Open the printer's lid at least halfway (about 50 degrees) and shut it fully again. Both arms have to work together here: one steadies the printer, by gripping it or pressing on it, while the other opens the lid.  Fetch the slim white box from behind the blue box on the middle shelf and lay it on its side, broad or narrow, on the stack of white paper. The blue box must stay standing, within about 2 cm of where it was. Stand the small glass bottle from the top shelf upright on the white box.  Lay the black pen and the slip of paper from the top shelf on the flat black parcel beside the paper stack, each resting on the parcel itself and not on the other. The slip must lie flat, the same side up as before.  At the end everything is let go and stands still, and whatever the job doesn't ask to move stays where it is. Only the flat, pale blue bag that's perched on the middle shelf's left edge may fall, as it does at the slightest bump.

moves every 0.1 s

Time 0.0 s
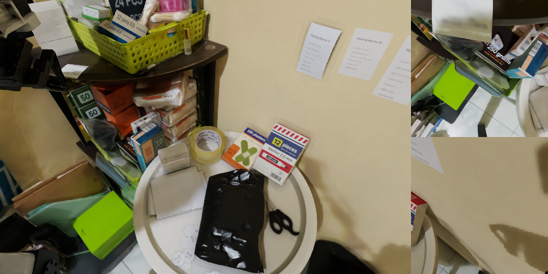C547 R599558301507555583600500491095 L426559336506588547599498490095

R486503504500498500500 L504506500502503499460
R471507508500497500500 L508513499504506497460
R461509510500497500500 L511517498506509496460
R480505506501504501500 L511508500507508496460
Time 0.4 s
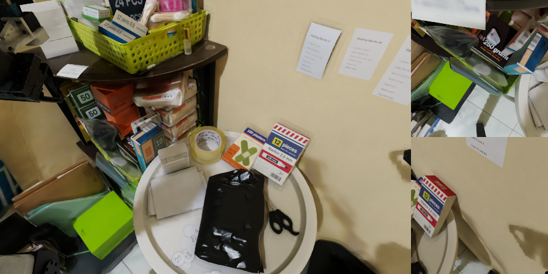C547 R584562303493557582600499509095 L427565335509589546599496486037

R491503508502511501500 L512504503510509496460
R492503511502514501500 L513506504511510495473
R475505513503507501500 L515512502511512495490
R489501511504511501500 L512506503509509496500
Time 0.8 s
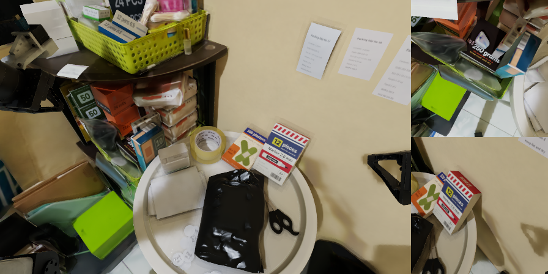C547 R574564304488558581599499515095 L430570334516585550598494479000

R494502515504514501500 L512504505510510496500
R489503517503513501500 L512506505511510495500
R473505517503507501500 L514512502510512494500
R482503514503507501500 L512506502509509495500
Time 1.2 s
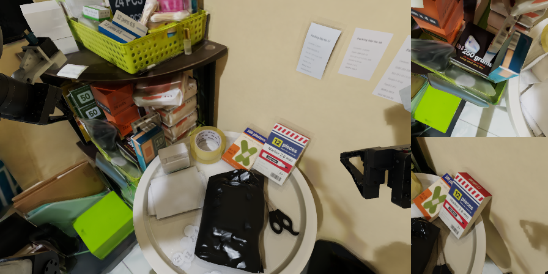C547 R566567307490559580599498513095 L433575334523582553595492471000

R483503515504508502500 L513504504510510495500
R480503515505507502500 L514505504511511495500
R468506516504503502500 L515510502511512495500
R476505513504503502500 L512505502510510496500
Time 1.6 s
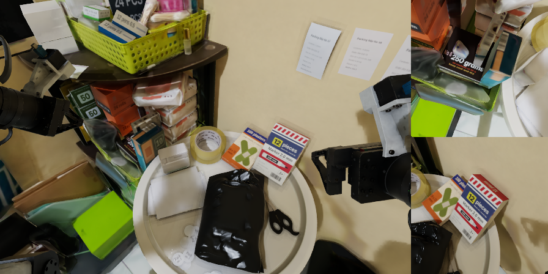C547 R557570310491559580599497514095 L436580334530578555592490463000

R477506514504503502500 L512504503511510495500
R474506514505502503500 L513505503511511495500
R466507515504500503500 L515510501511512494500
R475505512504501503500 L513504502510510495500
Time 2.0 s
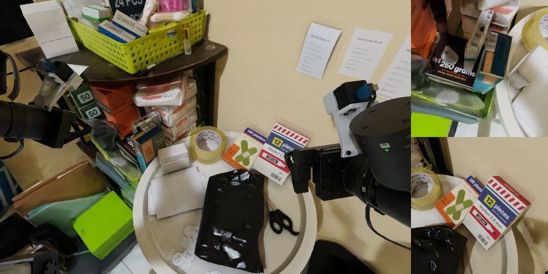C547 R547574313489559580599497516095 L439585334537573557589489455000

R474507513504501502500 L513503503511510495500
R472509513504501503500 L513503503512511495500
R465509515504500503500 L515509501512512494500
R474507512504500503500 L512505501510510495500
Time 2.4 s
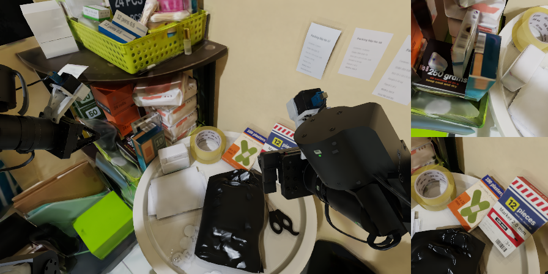C547 R537580316487560579598497519095 L442590334545568558585489448000

R474508512504500503500 L513503502511510495500
R471508513504500503500 L514503503512511495500
R463514515503498502500 L515508501512512495500
R472510512503499502500 L512504500510510495500
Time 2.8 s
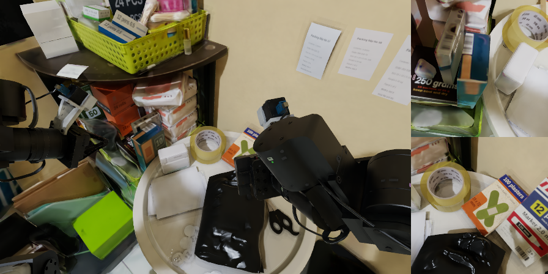C547 R528586319485560578597496522095 L445595334551563558580489441000

R472506512504499504500 L513502501511510495500
R469506513505498504500 L514503501512511495500
R462513514504497503500 L515509500512512494500
R470509511503497502500 L513505500510511495500
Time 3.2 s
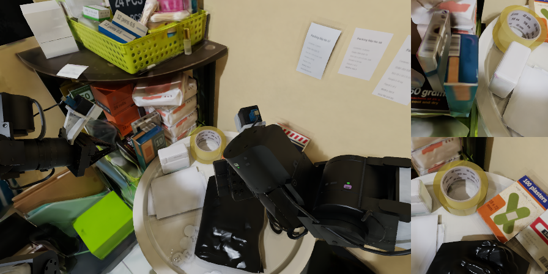C547 R519592322483560578597496525095 L447600333558558558575490435000

R468505512503497503500 L513504501510511495500
R464503514504496504500 L514505501511512495500
R456508515504495504500 L516510499511513494500
R465506511503495503500 L513507499509511495500
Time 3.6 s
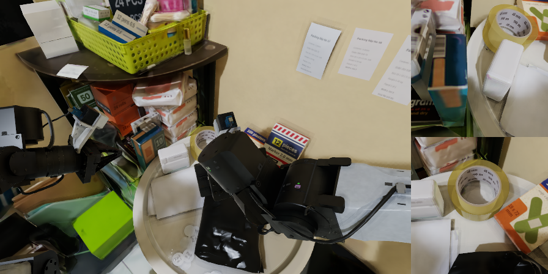C547 R510598325480560578596496527095 L450605333564553556570491429000

R464505510503495504500 L513504500511511495500
R461503512503495505500 L514504500512512494500
R456506514503495504500 L516508498511512494500
R464506510502495503500 L514505497510511495500
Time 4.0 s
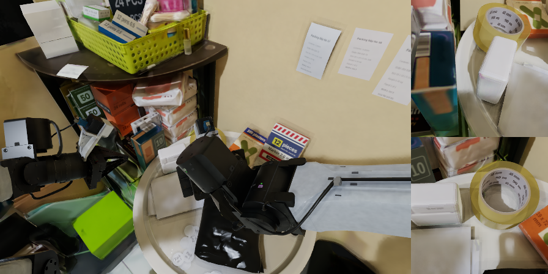C547 R501603328477559577595497531095 L453609333570548554564492424000

R469505509502495503500 L513501498511510495500
R472502508502496503500 L513499499511510495500
R472501508503496503500 L512501497509510495500
R475502506502496502500 L512500497508509496500
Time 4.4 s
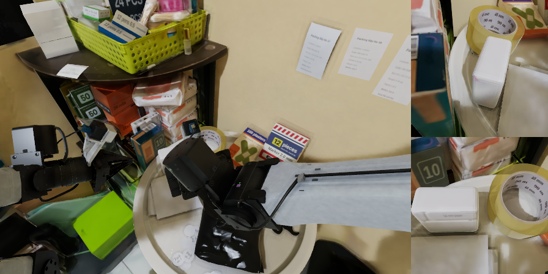C547 R494606330474559577594497534095 L454612334574543553560495420000

R479501504502497502500 L511498497508508496500
R481500504502497502500 L510498496506508497500
R482499504502498502500 L509499496505507497500
R483500504502498502500 L508499495505507497500
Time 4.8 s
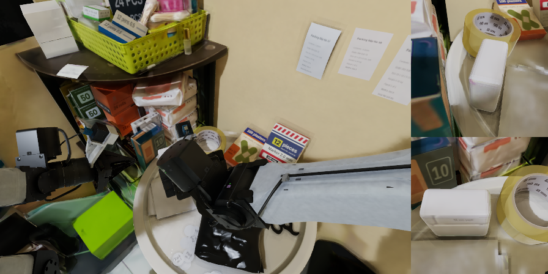C547 R491608331473558576594498535095 L456613334576540552557498418000

R483500503501498502500 L508500495505507497500
R484500503501497502500 L508501494504506497500
R486499502501498501500 L508499494503506497500
R488498501 L507498495503505497500
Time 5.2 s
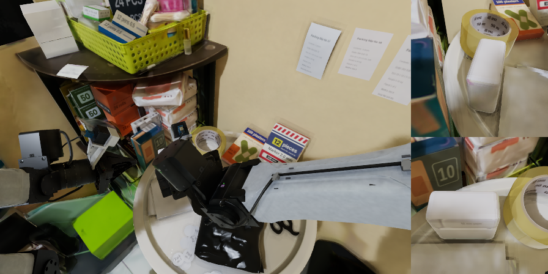C547 R488609331472558576593498536095 L456614334577538551556499417000

R490497501 L507497495502505497500
R492498500 L506497494502505498500
R493498500 L506498494501504498500
R494498500 L506498494501504498500
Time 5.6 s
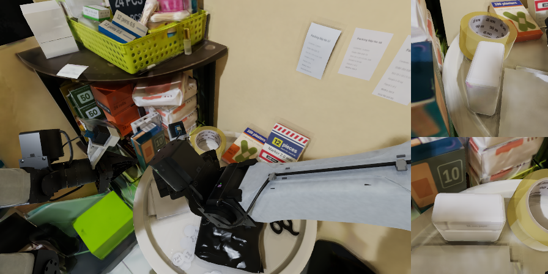C547 R487608331471558576593498537095 L457613334578537551554500416000

R496498501 L505498494501504498500
R498498501 L503498496501503498500
L502499498
hold
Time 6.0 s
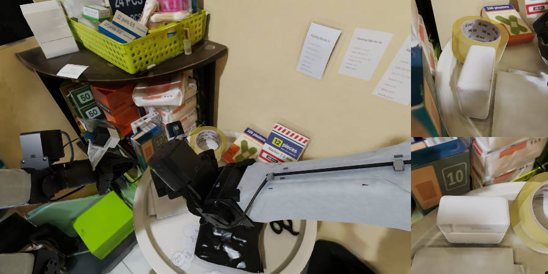C547 R486608331470557576593499538095 L458613333580535548552500414000

hold
hold
hold
R492507511502501501500 L503504503500499499500
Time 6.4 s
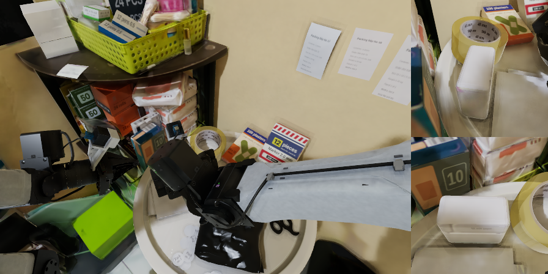C547 R486608332470557576593499538095 L458613333580535548551500414000

R483514521503503503500 L506507506501499498500
R484514521503503503500 L506507506501498498500
R490519522503503502500 L506505511503497497500
R495517521502502502500 L506502514505496497500
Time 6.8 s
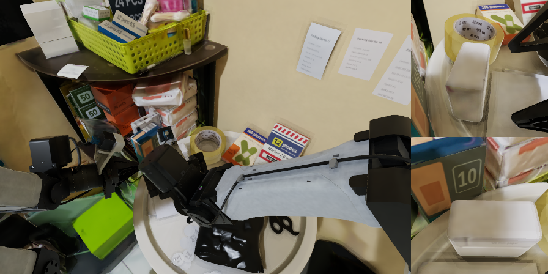C547 R479615335469556577593499538095 L461617333582533547550498413000

R497512521502502502500 L504501514504496497500
R501514520 L503499515504495498500
R501513517501502501500 L503497516505495498500
R500514516 L503500515504495498500
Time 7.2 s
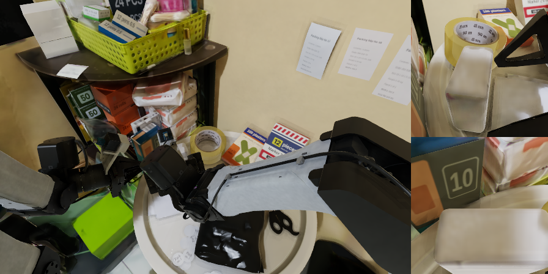C547 R478620340470555578593499536095 L464619335583529547550498413000

R500513513500501500500 L502501513503495498500
R502511511 L501499513504495498500
R502508510 L501497512504495499500
R502507509 L501498511503496499500
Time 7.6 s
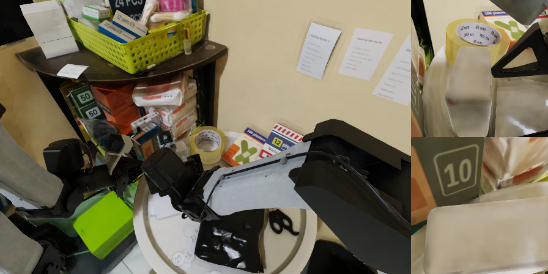C547 R478624342471555578593498536095 L465620337583526549551499414000

R502508509 L501499511503496499500
R503509509 L500501511502495499500
R503509508499501500500 L501501511502495499500
R503506507 L500498510502495499500
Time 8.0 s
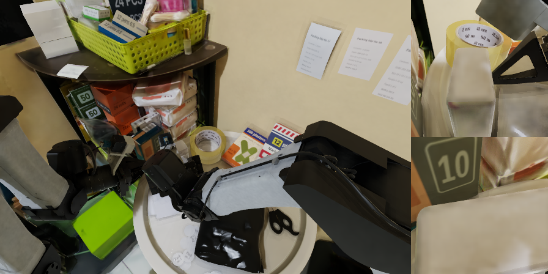C547 R477627343472555578594498535095 L466621337583525549551499414000

R503503506 L498497509502496499500
R504502505 L497497508501496500500
R504502505 L497499507500496500500
R504502505 L497500507500496500500
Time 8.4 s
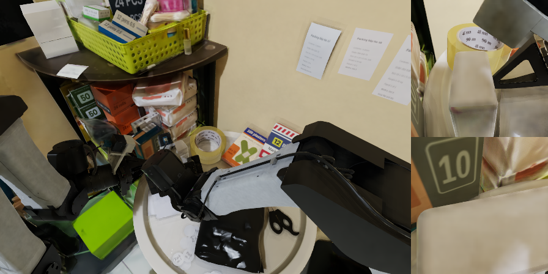C547 R477627343472555578594498535095 L466620338583524550551500414000

R504502505499500501493 L497500507500496500500
R504503504499500501493 L497500506500497500500
R502503502499500500486 L498500504
R500502500499499500486 L498500503
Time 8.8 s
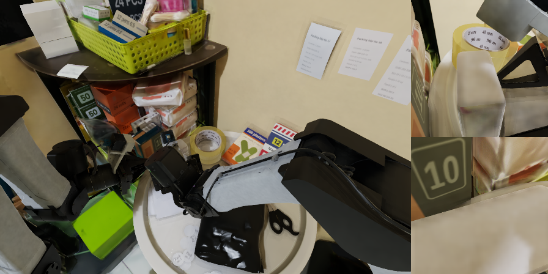C547 R478627345472555578594498534080 L466620339582524552553500415000

R499502498499499500486 L499500502
R499501498500499500491
R500501499500500500495
hold
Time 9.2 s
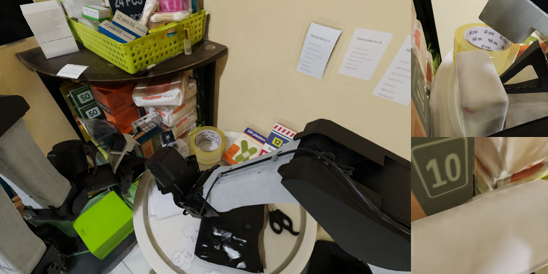C547 R478627345472556578594499535068 L466620339582524552554500416000

hold
hold
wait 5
R503500498500499500526 L492494494499500502505
R505498498500497500526 L484488489497501504500
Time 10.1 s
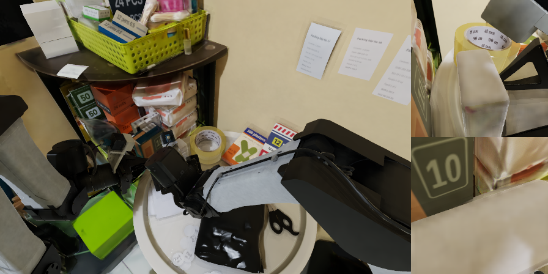C547 R478628344471556578594499535086 L465619339581524553554500416000

R506499498500496499515 L478483483497502506500
R504495499500496500500 L478487477494504506500
R502490502501497501500 L487502476490505505500
R502490503 L491508474487506503500
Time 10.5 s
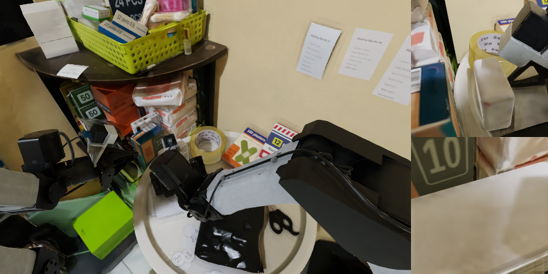C547 R479629344469556577592499538094 L457612337579528555555506417000

R501490505 L493508474488506502500
R501490505 L491501478491505502500
R501490506 L493497481494505502500
R500490506 L497498483495504500500
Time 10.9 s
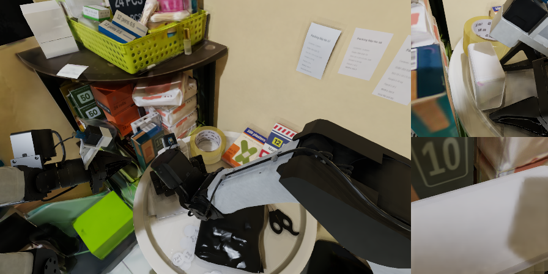C547 R479629344468556577592499539094 L453612334578535551554503416000

R499490508 L501500484496504499500
R498490510 L503500487497503498500
R498491510 L503498490498503498500
R498494510 L503496493499503498500
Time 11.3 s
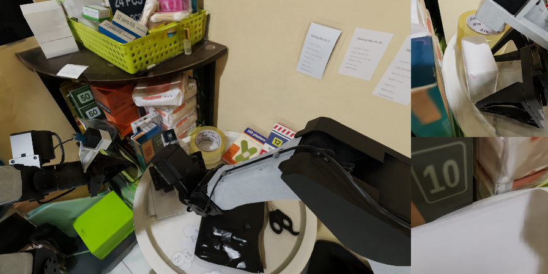C547 R478627347468554577592500539094 L453613332579537549553501415000

R498498509 L503496493499502498500
R498500508 L502495495
R499500506 L501496498
R499500503
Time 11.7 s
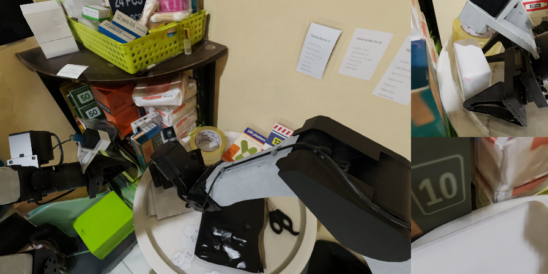C547 R478627349468554578592500539094 L454612330580536548551500414000

hold
hold
R500499502498499498495
R500499502498499498495
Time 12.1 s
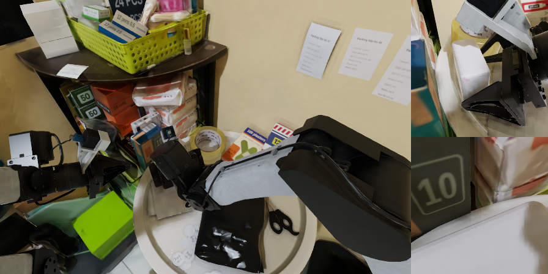C547 R478627349468555577592499539091 L454612330580536548551499414000

R500500501499499499490
R499500500499499499490
R499500499500500500490
R498500498500500500491
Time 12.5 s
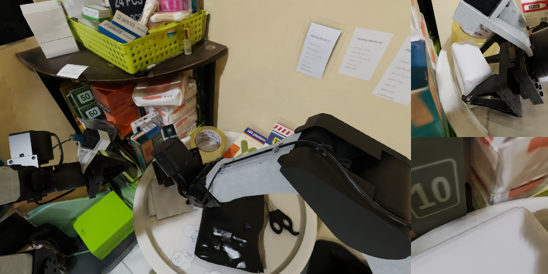C547 R478627350469556577592498539080 L454612330580535548551499414000

R499500499500500500494
R499500500500500500495
R499500500500500500495
R499500500500500500505
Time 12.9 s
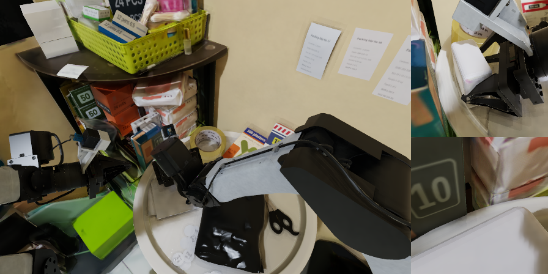C547 R478627350469556577592498539080 L454612330580536548551499414000

R500500500
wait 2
R504501499500508500500
R509503498499515499500
R510503497500519499500
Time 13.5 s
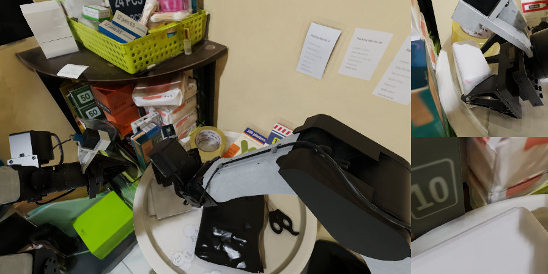C547 R478627349473556578594498534080 L454612330580536548551499414000

R511503496500521499500
R512503496500521499500
R512504496500521499500
R513504496500521499500
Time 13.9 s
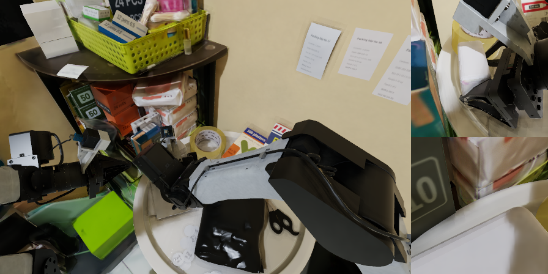C547 R479627348487557581598498518080 L454612330580535548551500414000

R514503495501522498500
R512502496501520499500
R510502496501519499500
R507501497502518500500
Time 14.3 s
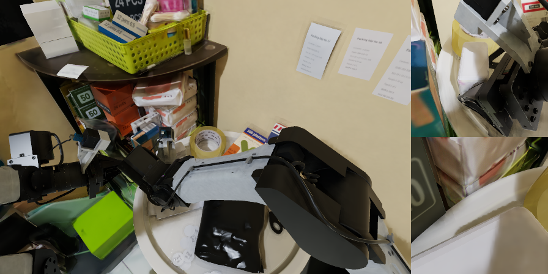C547 R479627347500557582600497501080 L454612330580535548551500414000

R505500498502518500500
R505500499502514501500
R506500500502509501500
R505501500502506502500
